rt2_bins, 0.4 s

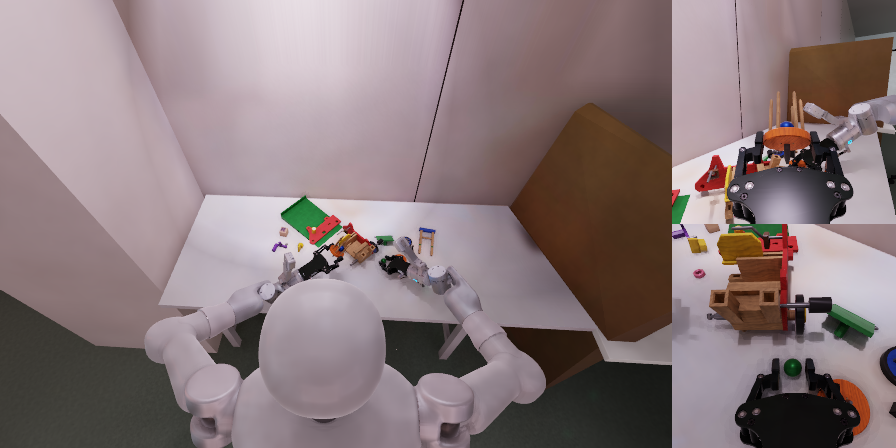R 581 -183 20, 61 61 -50, 71 -70 0, 31. L 505 11 179, 47 -81 34, -87 -50 1, 53. Camera -122 -31 1109, 63 4 -78, 4 -100 -1

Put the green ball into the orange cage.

0 128 129 128 129 128 128 218 128 128 128 128 128 128 102
